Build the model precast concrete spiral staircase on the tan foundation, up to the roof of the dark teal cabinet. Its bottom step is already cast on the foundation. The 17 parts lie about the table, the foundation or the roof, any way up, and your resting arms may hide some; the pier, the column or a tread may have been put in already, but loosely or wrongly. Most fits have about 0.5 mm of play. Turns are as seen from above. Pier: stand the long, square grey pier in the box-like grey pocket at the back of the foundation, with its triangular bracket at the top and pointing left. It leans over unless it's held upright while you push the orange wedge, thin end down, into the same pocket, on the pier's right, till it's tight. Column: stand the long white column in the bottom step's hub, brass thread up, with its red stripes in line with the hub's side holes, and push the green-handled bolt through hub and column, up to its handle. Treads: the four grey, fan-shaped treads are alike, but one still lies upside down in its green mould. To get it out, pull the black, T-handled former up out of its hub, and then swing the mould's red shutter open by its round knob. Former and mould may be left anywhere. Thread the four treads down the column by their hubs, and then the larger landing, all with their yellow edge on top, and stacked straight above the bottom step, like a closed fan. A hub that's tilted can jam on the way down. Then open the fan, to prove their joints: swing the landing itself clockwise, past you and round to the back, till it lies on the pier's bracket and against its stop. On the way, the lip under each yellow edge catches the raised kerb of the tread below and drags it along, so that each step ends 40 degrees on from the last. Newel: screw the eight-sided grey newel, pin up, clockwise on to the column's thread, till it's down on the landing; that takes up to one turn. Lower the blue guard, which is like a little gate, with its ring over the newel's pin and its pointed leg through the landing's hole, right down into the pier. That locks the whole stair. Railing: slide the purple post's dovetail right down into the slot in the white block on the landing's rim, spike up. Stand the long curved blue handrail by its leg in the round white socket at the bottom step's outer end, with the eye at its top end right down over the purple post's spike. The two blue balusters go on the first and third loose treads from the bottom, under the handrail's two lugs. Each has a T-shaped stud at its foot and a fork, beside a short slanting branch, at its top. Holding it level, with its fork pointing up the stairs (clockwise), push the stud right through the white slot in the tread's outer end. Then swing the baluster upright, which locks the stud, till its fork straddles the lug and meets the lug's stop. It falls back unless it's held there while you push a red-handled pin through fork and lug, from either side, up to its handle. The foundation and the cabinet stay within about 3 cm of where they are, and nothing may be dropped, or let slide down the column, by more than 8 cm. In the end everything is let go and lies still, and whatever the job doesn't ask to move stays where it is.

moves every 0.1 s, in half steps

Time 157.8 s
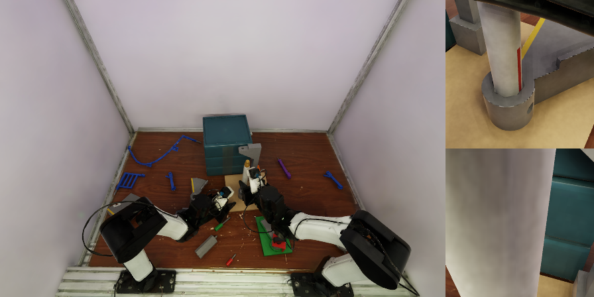C550 R521683365461528588592501540044 L508705352571538559564501423039

R533498442495498496500 L481526477475498527500
R549516442492500491500 L481514477476500529500
R562536455489502486500 L481504477474500530500
R565546465488502484500 L478508471473500533500
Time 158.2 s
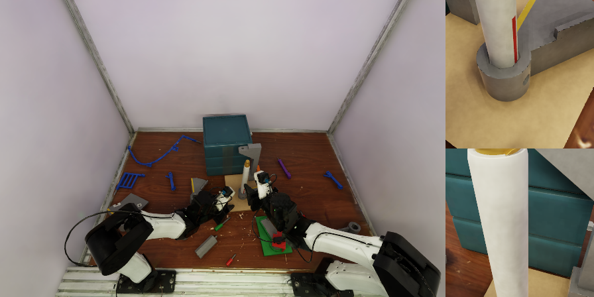C550 R526677357459524588591503542044 L506705349566552555564500423040

R574548471486502485500 L473512467471500537500
R580546474486500485500 L471514464469498538500
R575540477489502486500 L468510463469498540500
R563536480492502486500 L466508460467498542500
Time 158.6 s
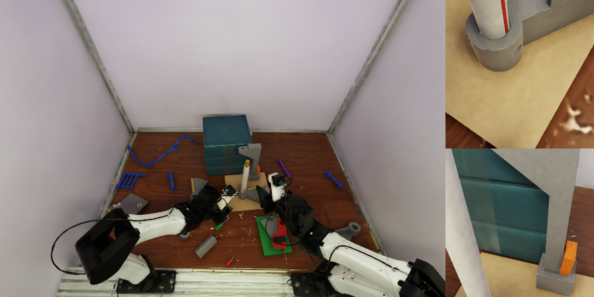C550 R537675355461523589592504539044 L504705346556568547564501423040

R537544484491498485500 L463504459465498543500
R523552488488498484500 L459504457465498543500
R511554491488498484500 L456502452463498544500
R509550492489498486500 L454504448461498547500
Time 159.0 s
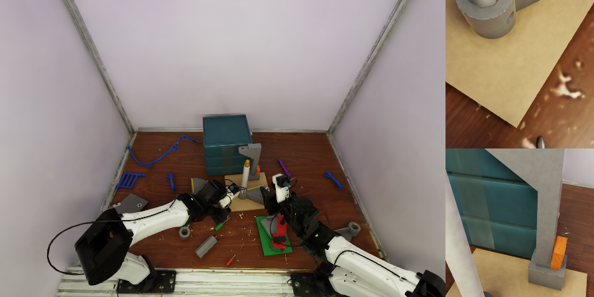C550 R539676354461524589592504540044 L502702342544582537564501423040

R510546494490500487500 L451506448459498551500
R510544494490500487500 L450510446456498555500
R510538496491500489500 L446510442455498556500
R506526499495500491500 L443506441456498555500
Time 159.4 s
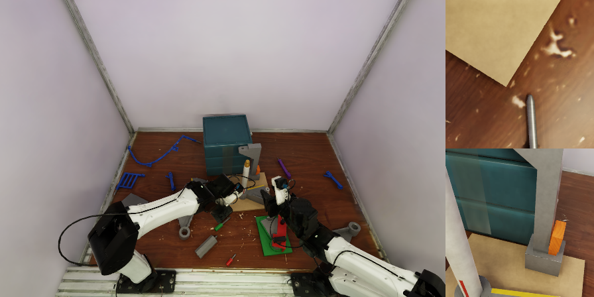C550 R541680353462529588592501540044 L499701337526594522563501423040

R504512500 L448506450465498543500
R502504499 L450502453469498540500
L454500456471498537500
L464496461471498537500
